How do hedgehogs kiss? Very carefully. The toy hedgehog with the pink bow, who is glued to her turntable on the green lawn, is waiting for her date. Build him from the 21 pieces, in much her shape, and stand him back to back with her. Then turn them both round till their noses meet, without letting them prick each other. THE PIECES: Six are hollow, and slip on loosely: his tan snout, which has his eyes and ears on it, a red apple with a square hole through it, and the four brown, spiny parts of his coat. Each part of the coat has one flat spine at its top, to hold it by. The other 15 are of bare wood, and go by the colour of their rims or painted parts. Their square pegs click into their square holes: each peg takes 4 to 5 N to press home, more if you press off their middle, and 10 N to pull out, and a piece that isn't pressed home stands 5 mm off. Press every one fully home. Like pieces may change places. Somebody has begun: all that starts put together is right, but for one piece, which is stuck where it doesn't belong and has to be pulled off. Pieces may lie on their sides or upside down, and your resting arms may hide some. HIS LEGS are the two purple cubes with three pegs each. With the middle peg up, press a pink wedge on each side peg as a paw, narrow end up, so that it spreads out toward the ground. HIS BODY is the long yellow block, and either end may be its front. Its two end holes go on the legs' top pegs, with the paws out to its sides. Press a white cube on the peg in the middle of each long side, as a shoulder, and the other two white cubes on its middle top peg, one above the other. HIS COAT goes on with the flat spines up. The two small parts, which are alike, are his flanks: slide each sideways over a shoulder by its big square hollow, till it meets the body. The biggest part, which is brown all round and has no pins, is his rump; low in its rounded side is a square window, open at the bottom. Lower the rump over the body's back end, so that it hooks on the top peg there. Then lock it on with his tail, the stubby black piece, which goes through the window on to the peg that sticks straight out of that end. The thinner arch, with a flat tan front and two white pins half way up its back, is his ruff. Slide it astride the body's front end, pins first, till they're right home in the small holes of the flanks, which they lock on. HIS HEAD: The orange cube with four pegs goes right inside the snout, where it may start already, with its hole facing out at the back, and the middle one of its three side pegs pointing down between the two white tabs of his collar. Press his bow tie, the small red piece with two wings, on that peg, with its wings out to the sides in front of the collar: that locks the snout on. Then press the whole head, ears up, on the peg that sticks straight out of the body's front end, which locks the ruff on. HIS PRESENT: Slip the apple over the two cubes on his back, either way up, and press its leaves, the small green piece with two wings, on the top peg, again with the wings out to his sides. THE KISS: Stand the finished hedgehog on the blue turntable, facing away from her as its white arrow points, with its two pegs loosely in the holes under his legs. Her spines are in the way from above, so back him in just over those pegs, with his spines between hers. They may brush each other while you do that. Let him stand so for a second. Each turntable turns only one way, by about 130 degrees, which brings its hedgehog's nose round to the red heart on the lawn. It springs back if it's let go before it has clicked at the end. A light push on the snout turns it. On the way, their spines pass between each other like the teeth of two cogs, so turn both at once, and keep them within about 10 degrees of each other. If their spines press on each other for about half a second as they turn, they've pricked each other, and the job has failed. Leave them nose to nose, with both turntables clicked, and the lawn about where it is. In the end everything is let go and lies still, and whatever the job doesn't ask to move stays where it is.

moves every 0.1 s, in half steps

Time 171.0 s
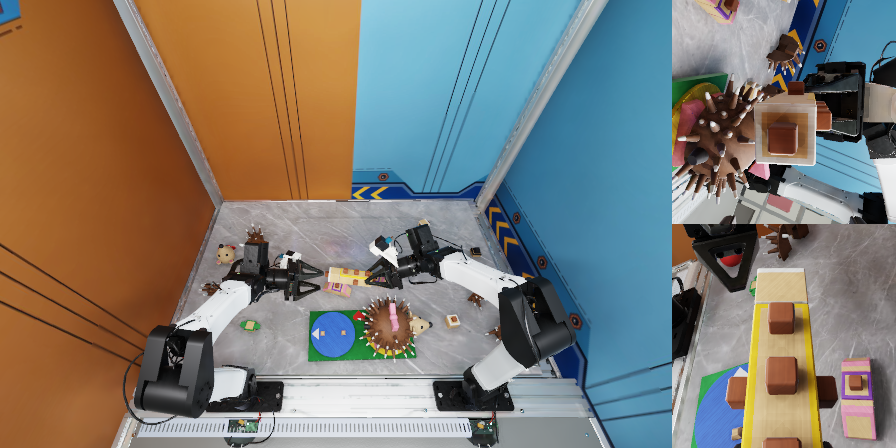C549 R519680352409540492508536593031 L487675347596525511521408533052

R513476448497492506490 L492494499493508479500
R511480450497492506490 L492492499493506481500
R512482454497494505490 L492494499493506481500
R508486467497496505490 L494494499494506485500
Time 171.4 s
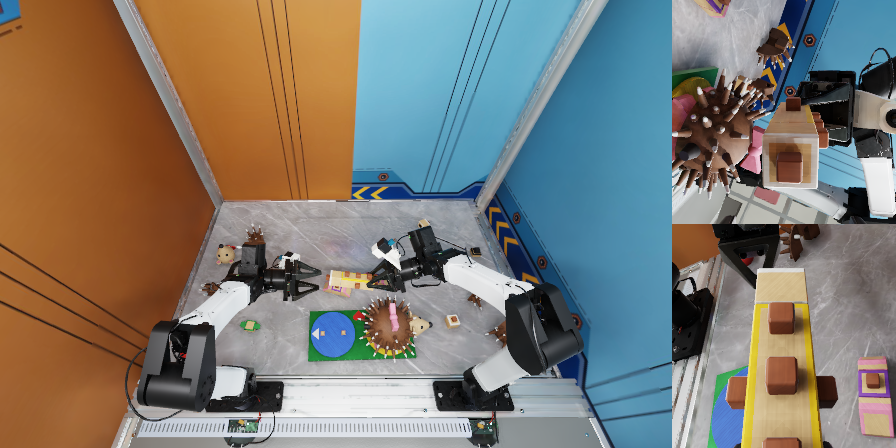C549 R520679349408539491506537593031 L486675348597520510515408535052

R505490479498496502490 L496494499496506488500
R504494485 L498494498497506490500
R504494485 L498494498497504490500
R504492487 L498494500497504492500
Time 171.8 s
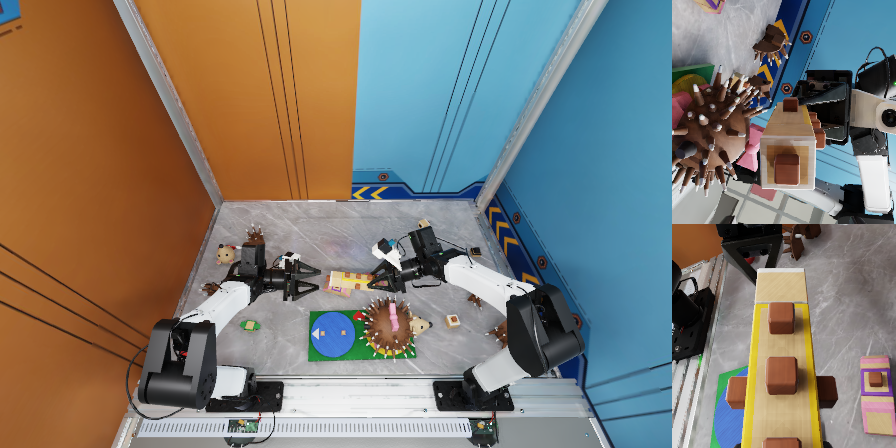C549 R520679349408539491506537593031 L486674348598518509514407535052

R504492487 L498496498497504492500
R504492485 L498496498497504492500
R502492488 L498496498497504492500
R502492488 L498498498497504492500
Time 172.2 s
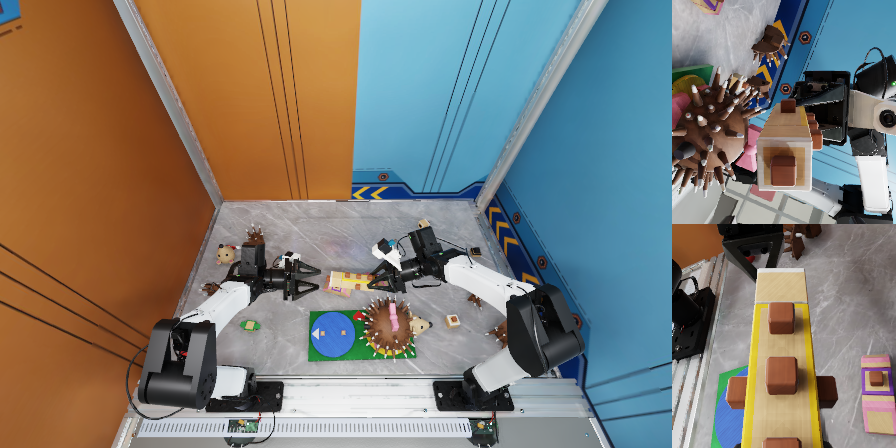C549 R520679348409539490506537593031 L486674348598518510514407535052

R502492488 L498498498497504492500
R502492488 L497498496497504492500
R502492488 L497498496497504492500
R502492488 L497498496497506494500
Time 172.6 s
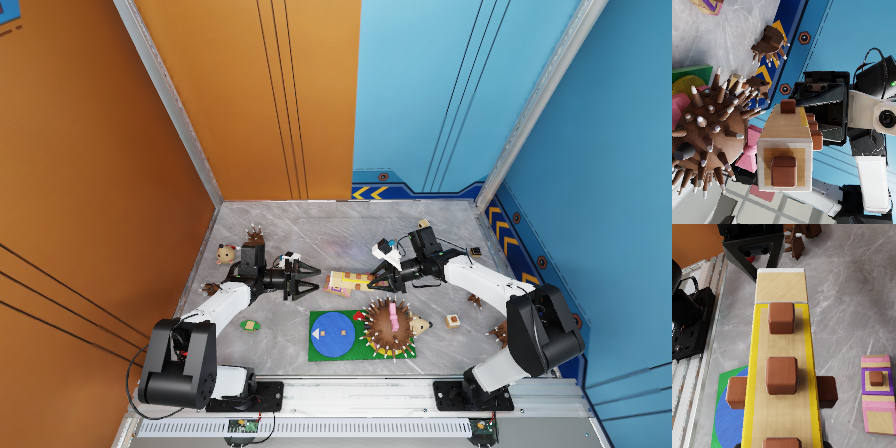C549 R520679348409539490506537593031 L486674348598518510513407535052

R502492488 L497496496497506494500
R502492488 L497496496497506494500
R504492487 L496494501497504492500
R504492487 L496492501499504492500
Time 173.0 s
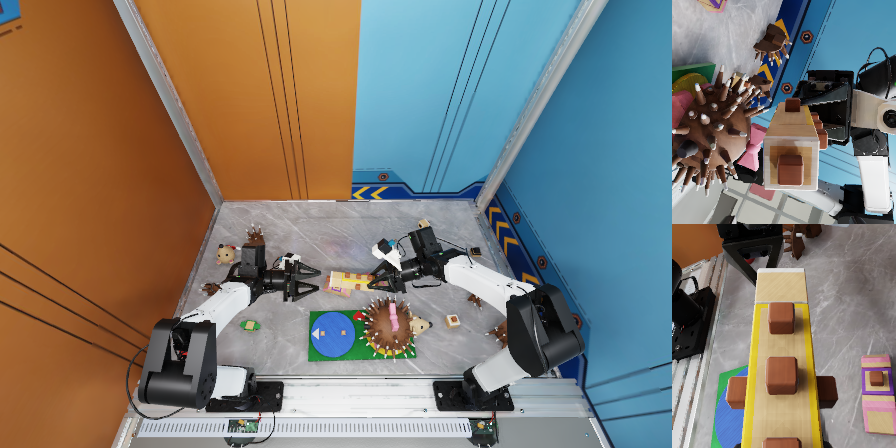C549 R520679348409539490506537593031 L486675347598518509514408536052

R502492488 L496492503499504492500
R502492488 L498492500499504494500
R502492488 L498492500499504494500
R503492490 L513504508497506492500
R502492488 L528512514497506490500
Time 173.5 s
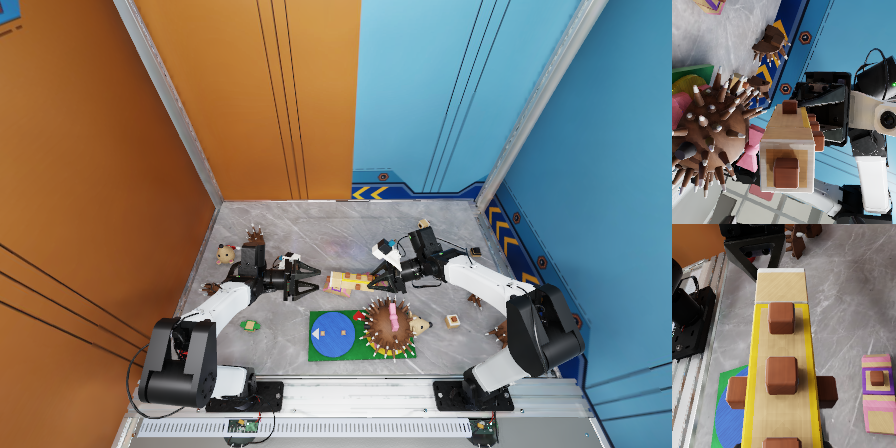C549 R520679348409539490506537593031 L487675348598518509513408536052

R502492488 L526514513497506490500
R502492488 L533510508499504492500
R503492490 L532498512503502495500
R503492490 L536496511
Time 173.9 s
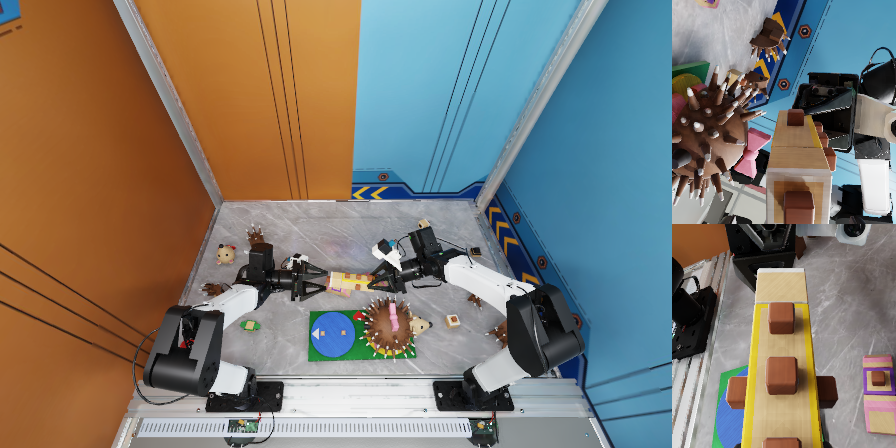C549 R520679348409539490506538592031 L492677349599515506512408537052

R503492490 L530500512
R501492490 L520504511
R501492492 L515506510
R501492492 L517506508
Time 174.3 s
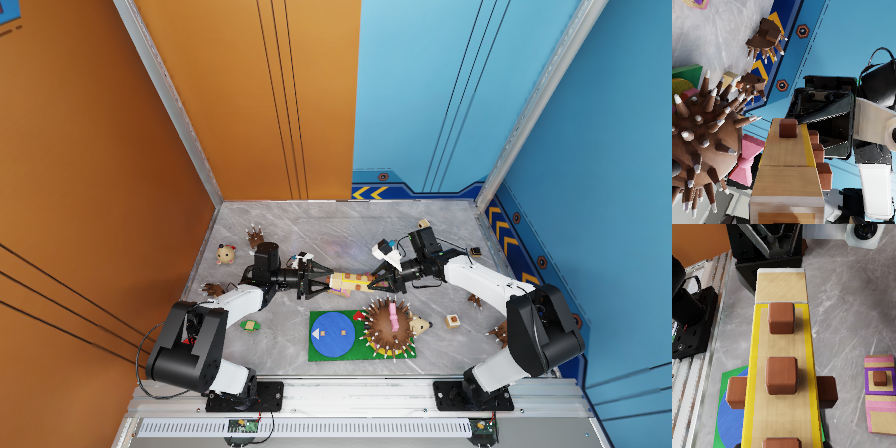C549 R520679348409539490506538592031 L495677349599515507512407536052

R503492492 L519508506
R503492492 L519508506
R503492492 L515508506
R501492492 L511508507
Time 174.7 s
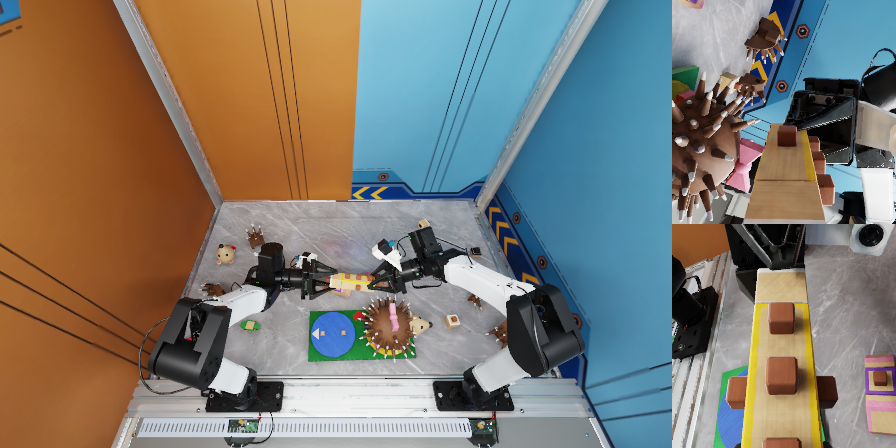C549 R520679348408539489505538592031 L498677350599515507512407536052

R501492492 L505506505
R501492492 L503508504
R501492494 L503508504
R501492494 L502508502
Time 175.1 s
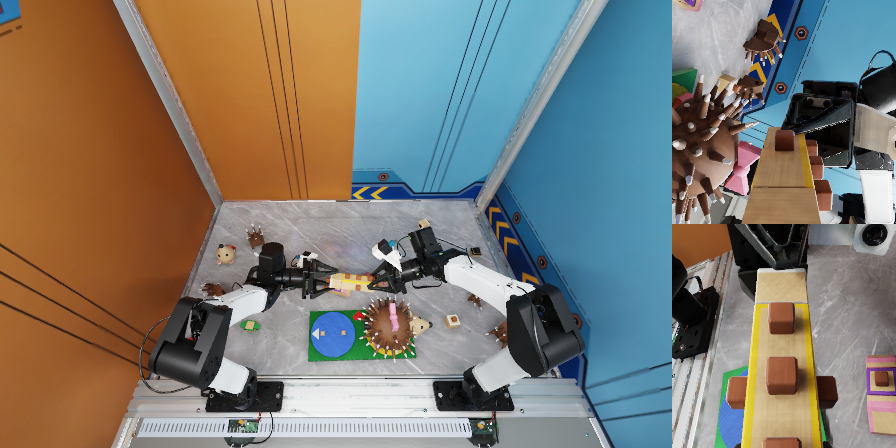C549 R520679348408539489505538592031 L499677350599515507511407536052

R503492494 L502508502
R503492494 L502508502
R501492494 L502508502
R501492494 L502508502
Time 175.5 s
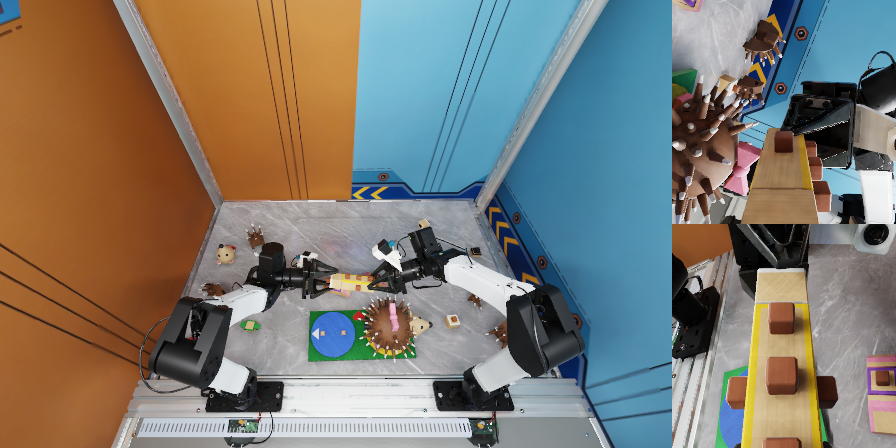C549 R520679347408539489505538592031 L499677350599515507511407536052

R501492494 L502508502
R501492494 L500508502
R501492494 L500506500
R501492494
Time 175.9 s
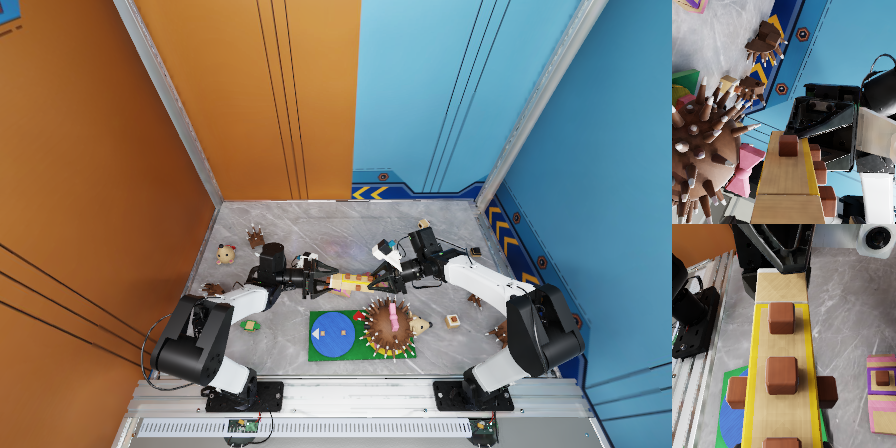C549 R520679347408539489505538592031 L499678350599515507511408537052

R501492494
R501492496
R501492496 L501502494
R501492494 L503502490
R501492494 L503502490
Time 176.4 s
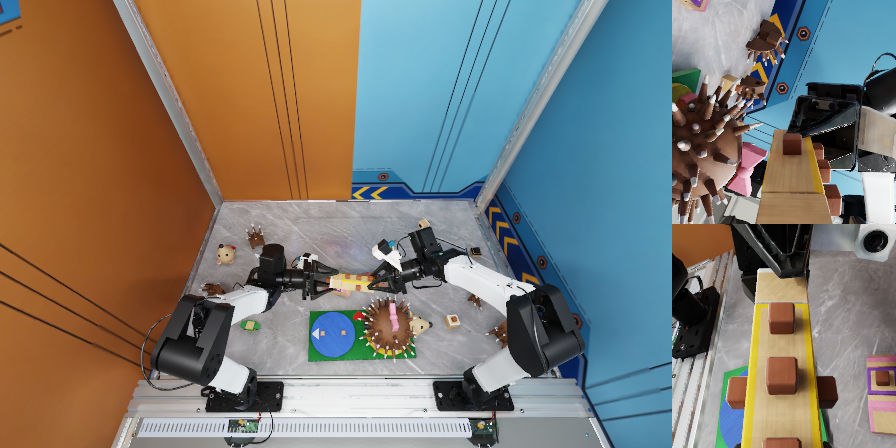C549 R520679347408539489505538592031 L499678350599515507511408537052

R501492494 L501498494
R501492494 L500494498
R501492494 L500494498
R501492496 L500494498
R501492496 L500494498
R501492496 L500494500
R501492496 L500492500
R501494496 L500494500
R501494494 L500494500
R501494494 L500494500
R501494496 L500494500
R501494496 L500494500
R501492496 L500492498
R501494494 L500490498
R501494496 L502490498
R501494496 L500492498
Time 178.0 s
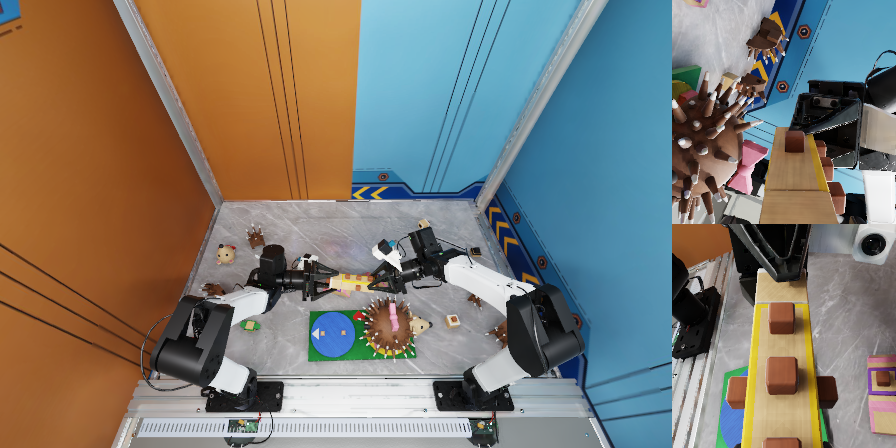C549 R520679347408539489505538592031 L499678349599515507511408537052

R501494496 L500494498
R501494494 L500494500
R501494494 L500494500
R501494496 L500494500
R501496496 L500494500
R501496496 L500494500
R501496496 L500494500
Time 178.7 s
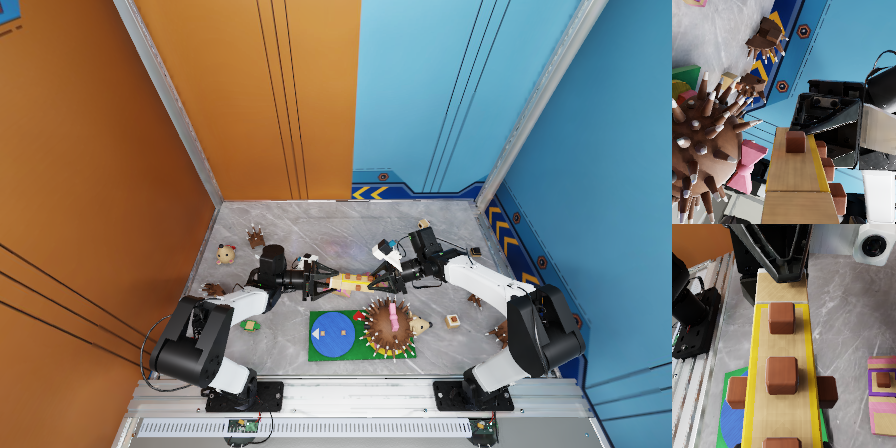C549 R520678347408538489505538592031 L499678349599515507511408537052

R501496496 L500496500
R501496496
R501496496
R501496496
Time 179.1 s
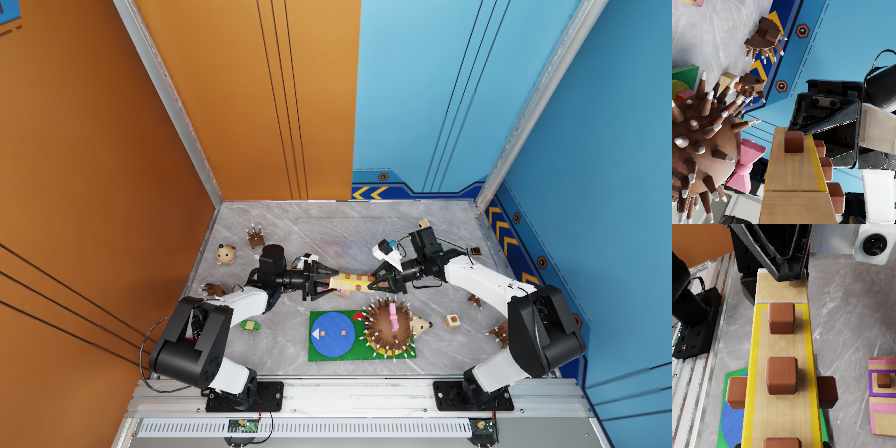C549 R520678347408538489504538593031 L499678349599514507511407536052

hold
hold
hold
hold
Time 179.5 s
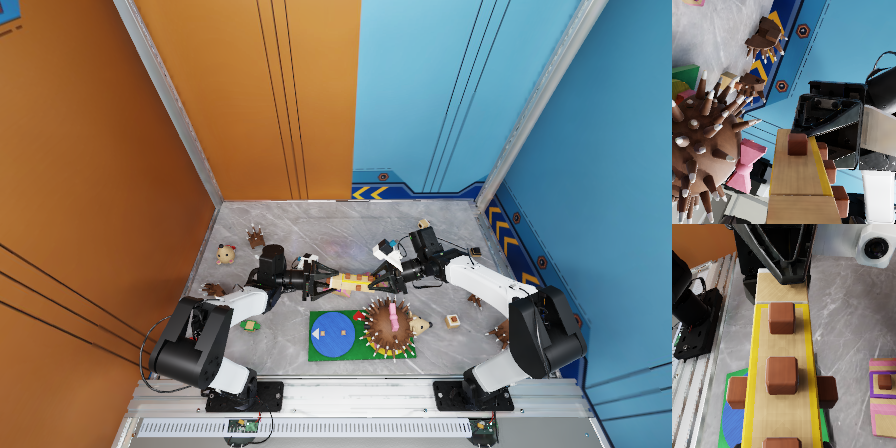C549 R520678347408538489504537593031 L499678349599515507511408536052

hold
hold
L500498500500500498460
L500498500500500498460
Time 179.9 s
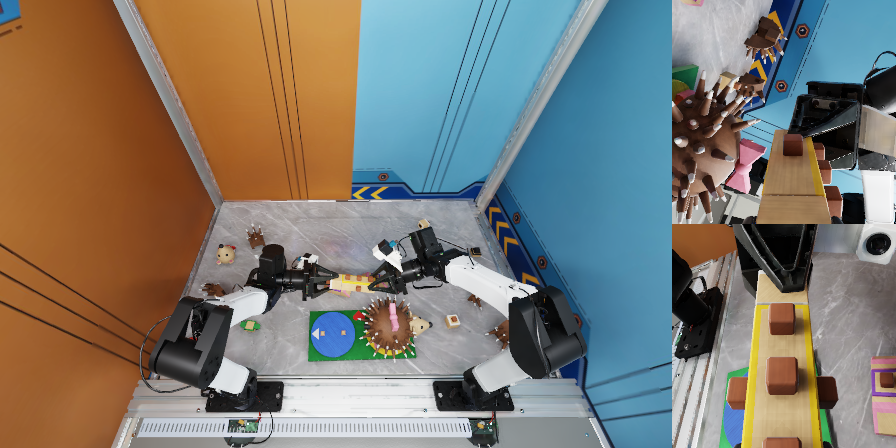C549 R520678347408538488504538592031 L499678349599514507511407536033

L500500500500500500468
L500500500500500500470
L500500500500500500470
L500500500500500500470
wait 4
R508510503497506496490 L493500507500496500490
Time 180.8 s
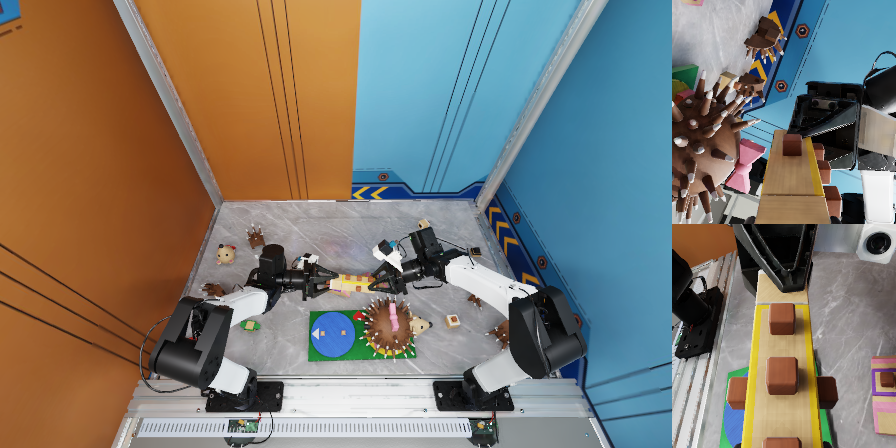C549 R520678346408538488504538592031 L499678349599514507511408536032

R517520504493510491490 L488500516502492500490
R525530505488512487490 L479500521502488500490
R531538506485514482490 L472498528502484502490
R535544505483516480490 L468500531502484502490
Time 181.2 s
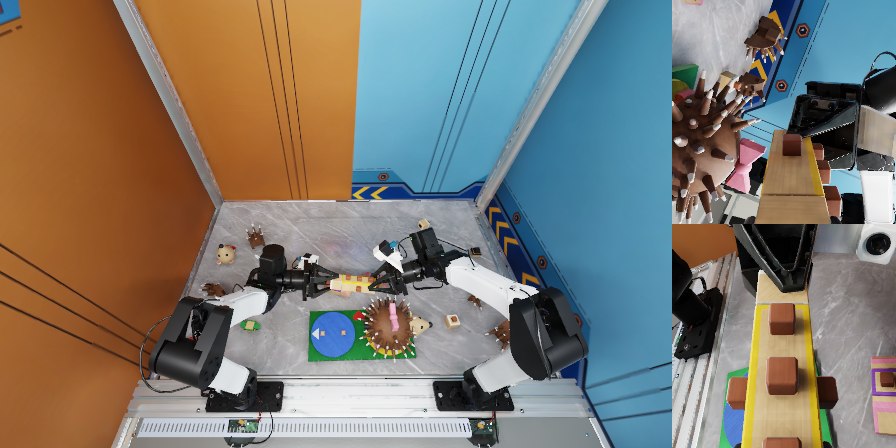C549 R521678346408538489504538593031 L499677349599514507511408536032

R539548505481518478490 L464500533502482502490
R539548507481518478490 L464500533502482502490
R539548507481518476490 L464500533502482502490
R529538506485514482490 L465500527502486502490
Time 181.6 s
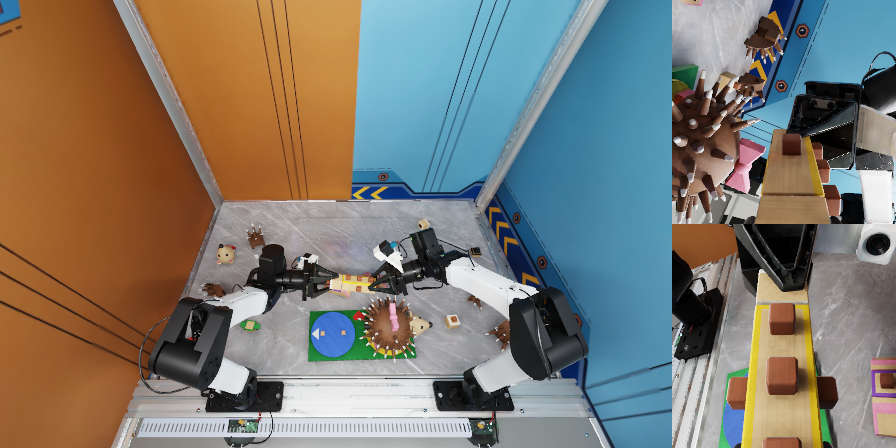C549 R522678347408538490506538592031 L498677350599515509511408537032

R523530505488512485490 L466498521502490500490
R504518497495504491490 L484496504504498499490
R492504497501498496490 L499496490504506499490
R492502499 L500498488502508500490
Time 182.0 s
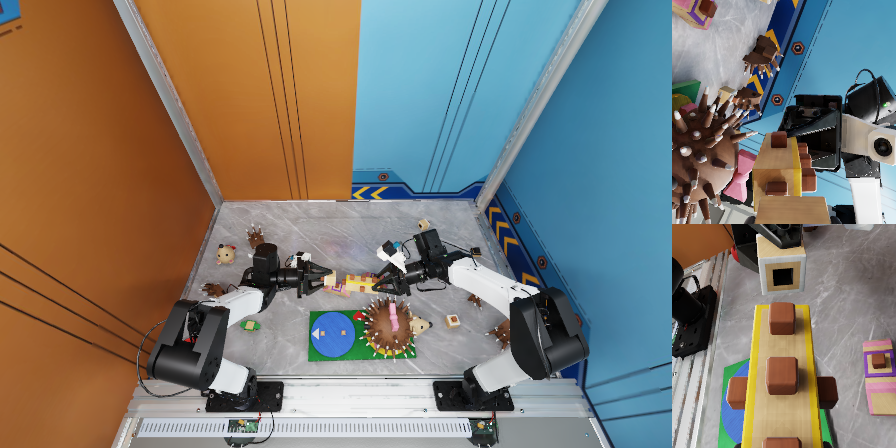C549 R523680347409539491509541591031 L495678352598515513510408538032

R490498501504498497490 L500496488504508497490
R488494504504498499490 L500494488504508497490
R486488504506496501490 L502492486504510497490
R484484504506496503490 L502494486504510497490
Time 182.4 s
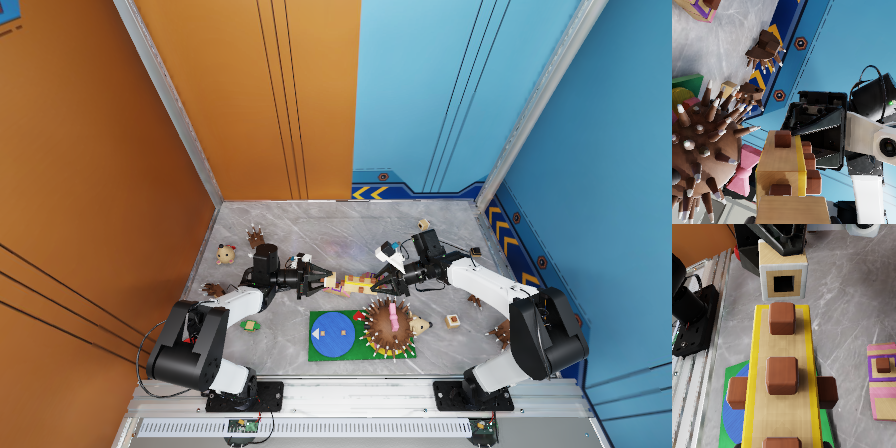C549 R522680346409539490507540591031 L495678351598515511510408539032

R486484504506496503490 L502494488504510497490
R489486506506498503490 L501492490506508497490
R491488505 L501492492506508497490
R493488505 L501492494506506497490
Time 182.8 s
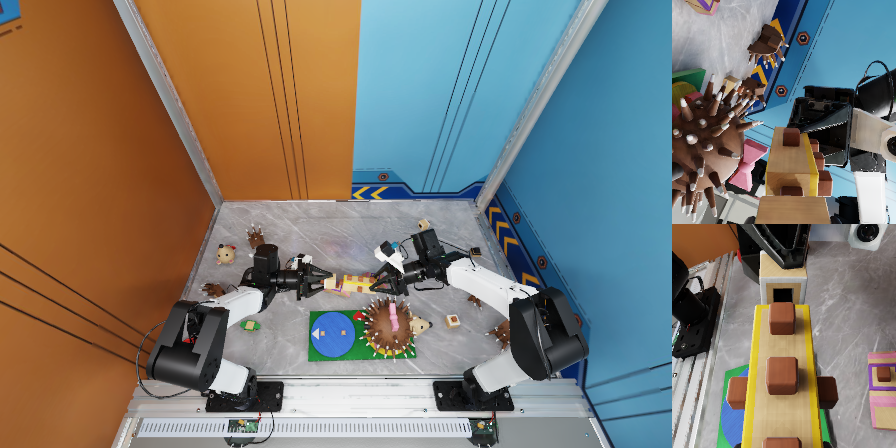C549 R522679346408538490505538592031 L495678350598515509511408539031

R492490503 L501490496506506497490
R494492503 L501492496506504497490
R494494503 L501490496506504497490
R494494503 L501492496506504497490
R494494503 L501492496506504497490
R494494503 L501492496504504497490
R494494503 L501492496504504497490
R494494503 L500492498504504497490
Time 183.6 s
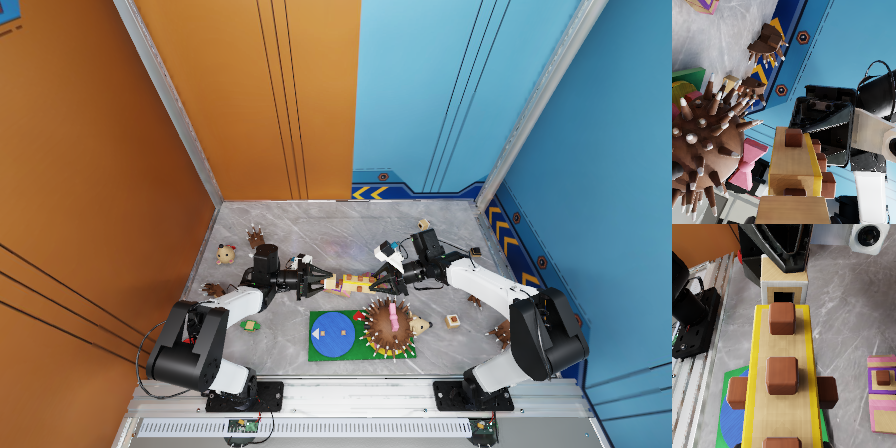C549 R521679346408538490505537593031 L495678350598515509511408538031

R496494503 L502492498506504497490
R499494504 L501492496506504497490
R499496506 L502492498506504497490
R499498504 L501492496504504497490
R499498504 L501492496504504497490
R501498504 L501492496506504497490
R501498504 L501492496504504497490
R501498504 L502492498506504497490
R501498504 L502492498504504497490
R501498504 L501492496506504497490
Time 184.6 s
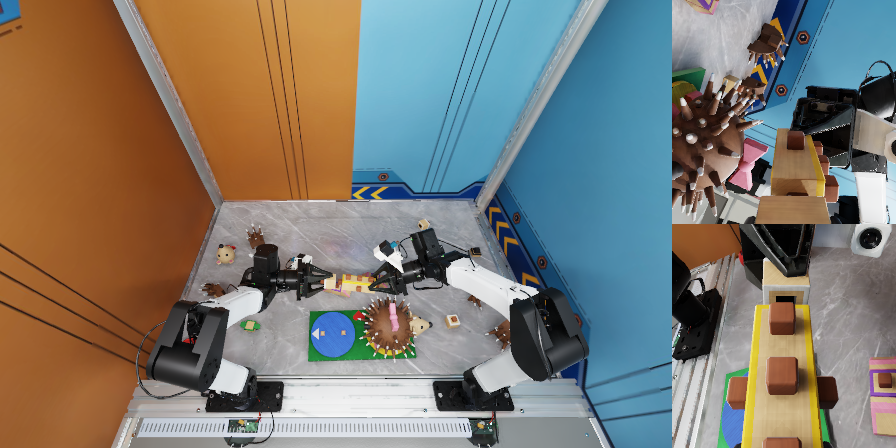C549 R521678347408537490505537593031 L495678350598515509511408538032

L501492496506504497490
L501492496504504497490
L502492498504504497490
L500492498506504497490
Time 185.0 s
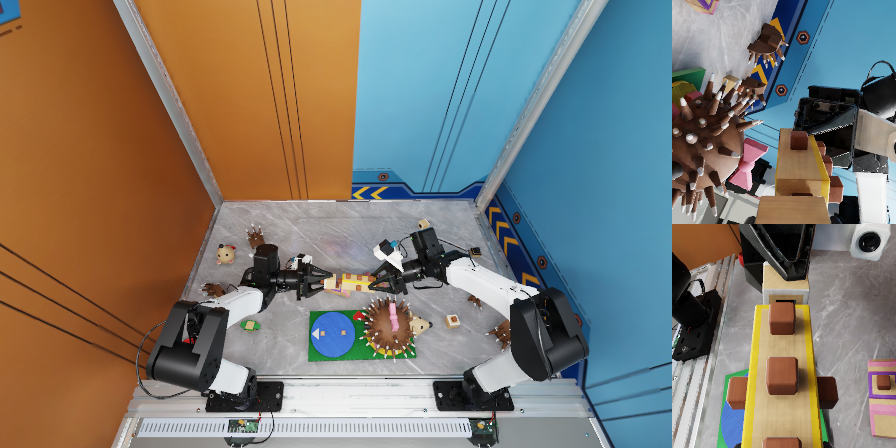C549 R521678347408537490505537593031 L495678350598515509511408538032

L501492496506504497490
R500472502501516496490 L501492496506504497490
R500442502503530494490 L502492498506504497490
R498446502505528495490 L501492496506504497490
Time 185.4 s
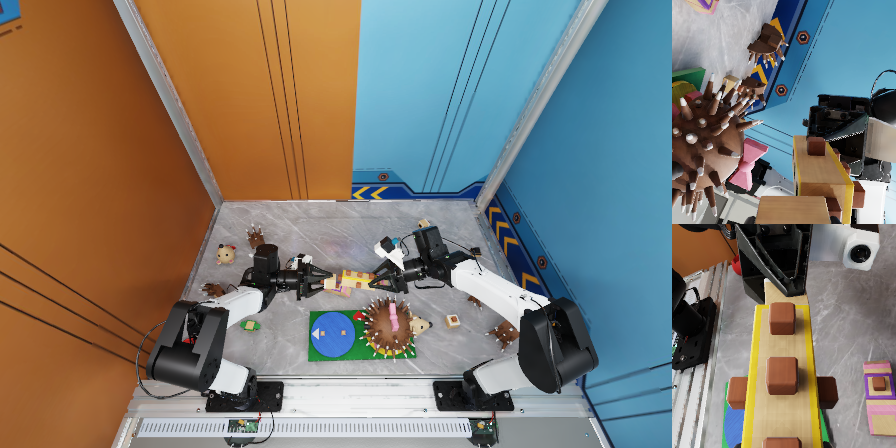C549 R521671346408538496511535593031 L495678350598515509511408538032

R499444504503536494490 L501492496506504497490
R502460514496544488490 L501492496504504497490
R504454516494554485490 L501492496504504497490
R504436518498558484490 L501492496504504497490
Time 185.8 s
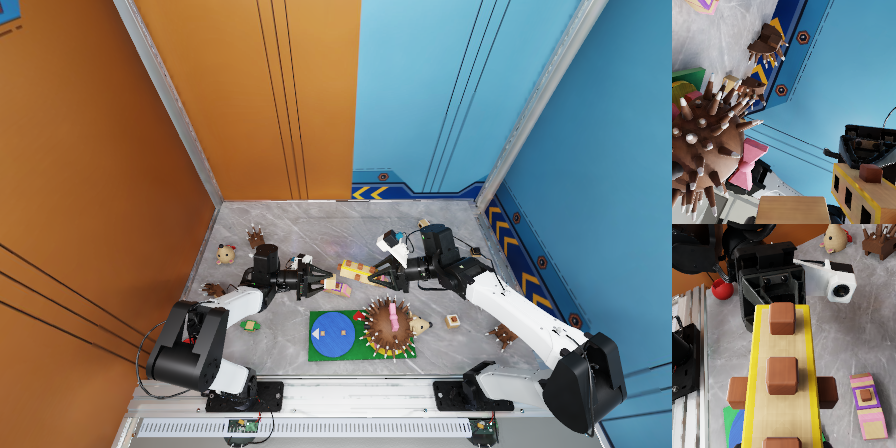C549 R520660345410541513528533590031 L495678350598515509511408538032

R503426520498562486490 L501492496504504497490
R501422524500564486490 L502492498506504497490
R490444514498566486490 L500492498504504497490
R480462505498570484490 L500492498504504497490
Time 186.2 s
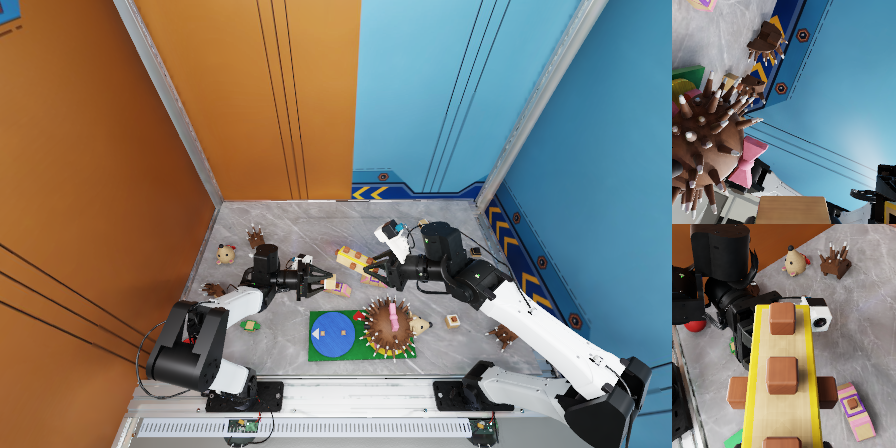C549 R516647342417546533549530582031 L495678349599515508511408538032

R469490494498572484490 L500494500
R467504496500576486490 L500494500
R480534513504580487490 L500494502
R492560529506582487490 L500496502
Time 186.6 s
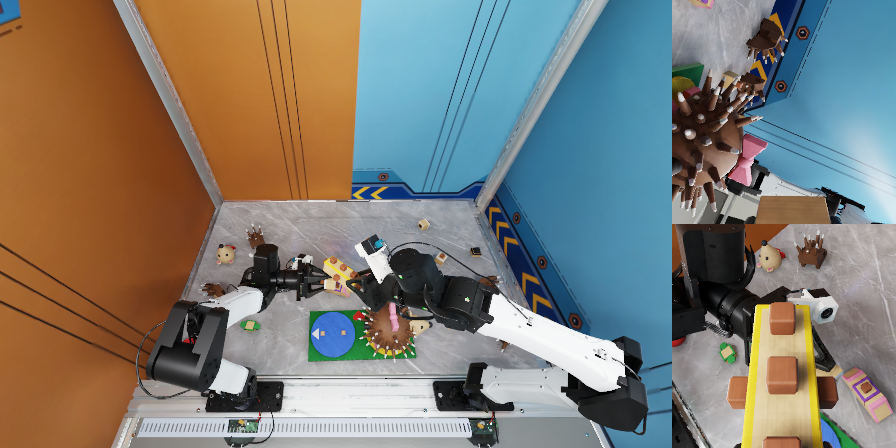C549 R506648333431553549568526568031 L495678349599514507511408538032

R508580541508582487490 L500496502
R516590544511582488490 L500496502
R520594542513578490490 L476496505510502499490
R519588538515576492490 L451498511516500498490
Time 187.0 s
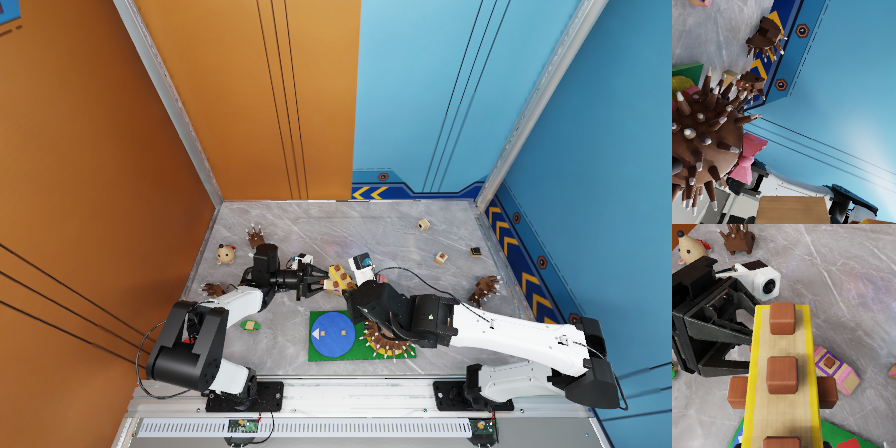C549 R506662334455559567588518543031 L494677349599514507510407536032

R521582536517574494490 L464520505528506496490
R522580531517570494490 L489544491537510493490
R526554529518554496490 L508544483529514494490
R528544525518550496490 L516554482529514494490
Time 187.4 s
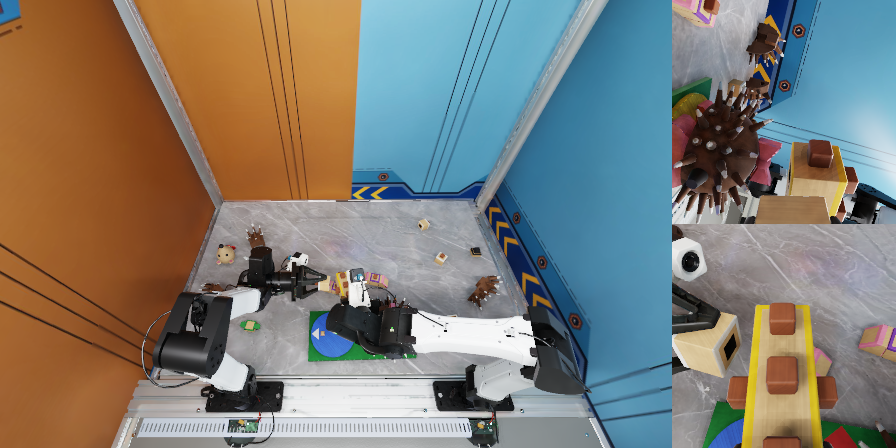C549 R506676336477560577597512519031 L491682350599511506509403524032

R525532523518546498490 L517538490535512493490
R521536519517544494490 L517540490535510493490
R518528516517534492490 L511532490527508494490
R520522515517530492490 L511518492522504495490
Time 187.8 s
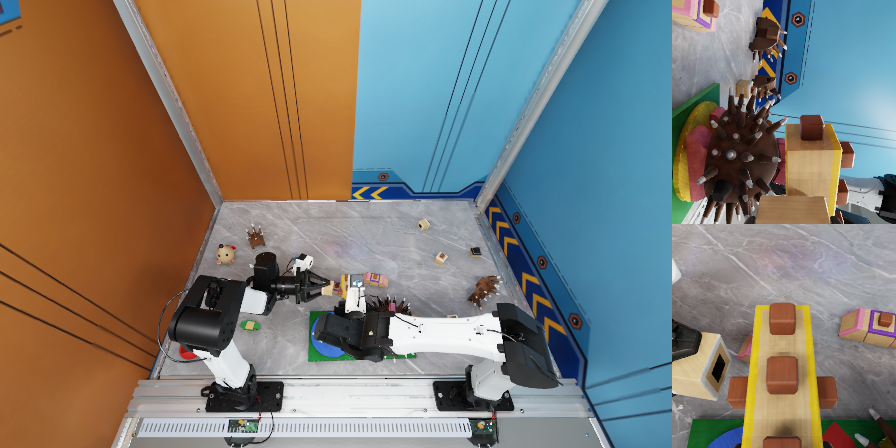C549 R507683337491559580599511504031 L493687349600508503507401510032

R520514515517526494490 L513508492516502496490
R518514514517524492490 L515510490508502499490
R518514512517522490490 L513516492
R518514512517520490490 L511518494
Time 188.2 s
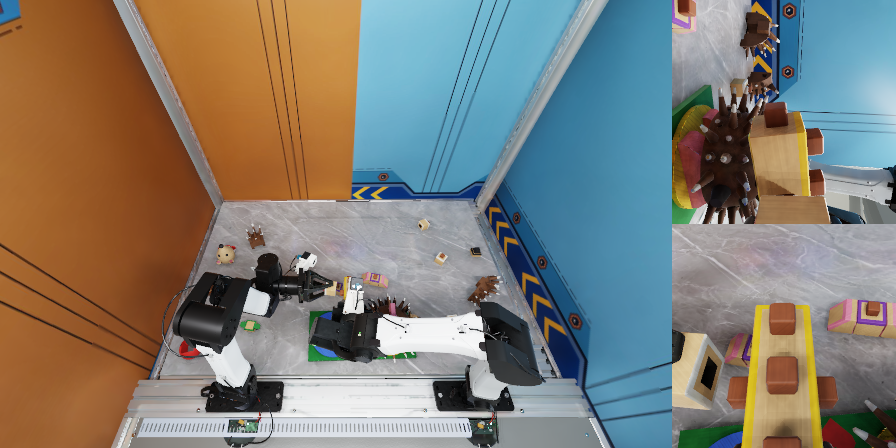C549 R507686337498559581599511495031 L495686348600506500506400503032

R518512512517518490490 L510522499
R518512514516516488490 L510524501496496501490
R518508512516514488490 L508526501494494503490
R516502512516510488490 L504522501494494503490
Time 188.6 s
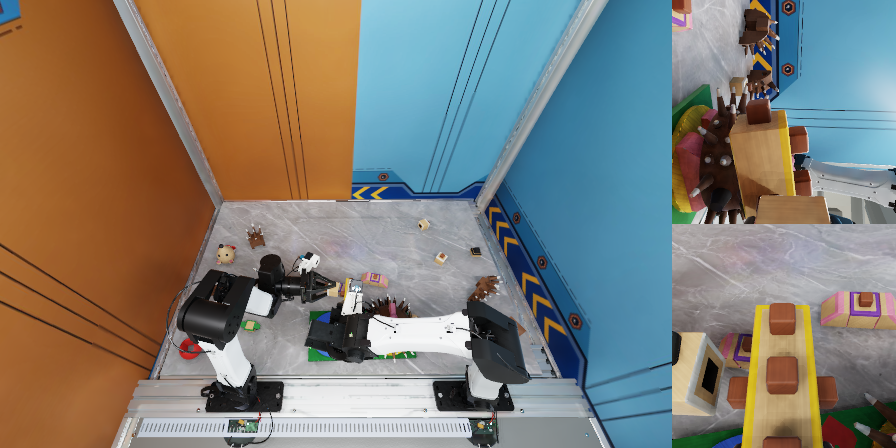C549 R507688337503559581599511489031 L497686348600505499505400501032

R516498512516508488490 L502518500494494503490
R516494512516506488490 L498518502494494503490
R514494512516504488490 L498518500494494503490
R514496512516504488490 L498518500494494503490
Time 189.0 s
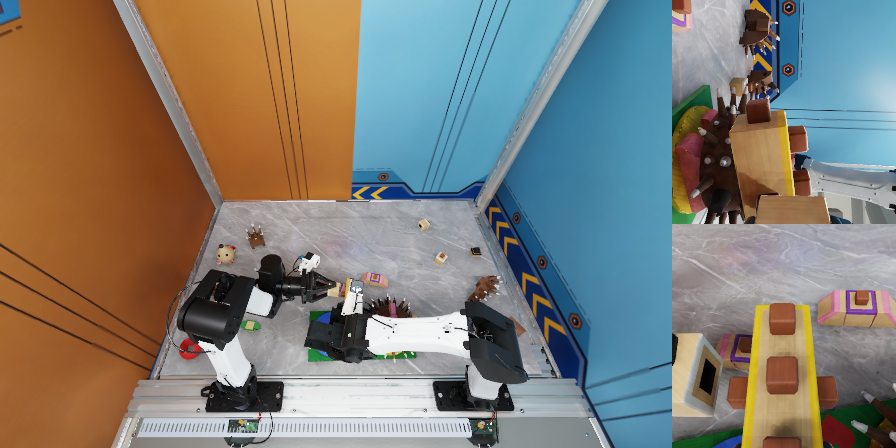C549 R507689337504559581598511487031 L497686348600505499505400501032

R514496512516502488490 L498518500494494503490
R514496512516502488490 L498518500494494503490
R514496512516502486490 L498518500494494503490
R514496512516502488490 L500516500494494501490
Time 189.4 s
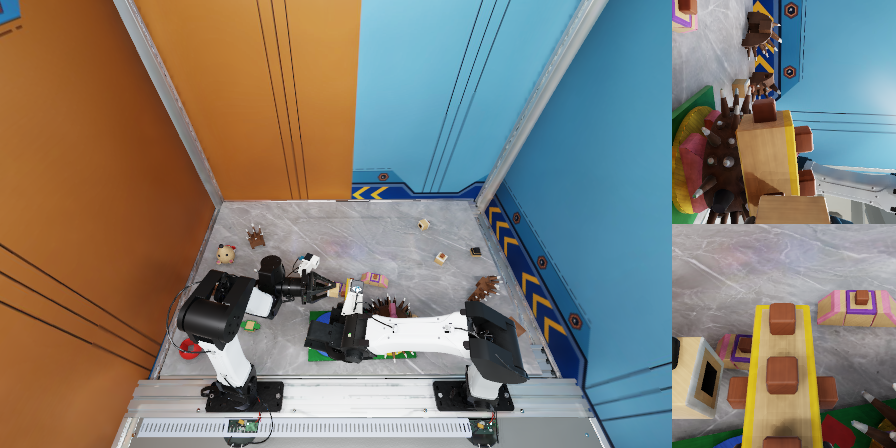C549 R507689337504559581598511486031 L497687348600506500506400502031

R514496512516502488490 L500512502
R514496512516502488490 L500508502
R514496512516502488490
R514496512516502488490
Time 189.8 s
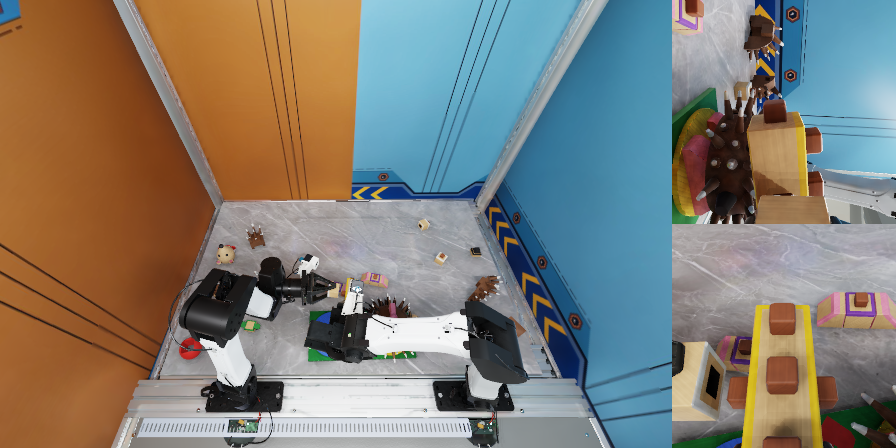C549 R508688338505558581598511486031 L497688348600506502506400503031

R512498511516502488490 L500504500
R511500509513502488490 L500504500
R511502505509502491490 L500504500
R511500505507502493490
